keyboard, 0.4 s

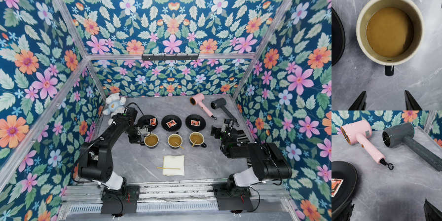R 379 796 503, 8 41 91, 99 3 -10, 96. L -169 771 403, 20 98 6, 25 1 -97, 49. Camera 876, 0 77 64, 100 0 0

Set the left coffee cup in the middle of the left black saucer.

L> d2 f34 s4 k1 q1
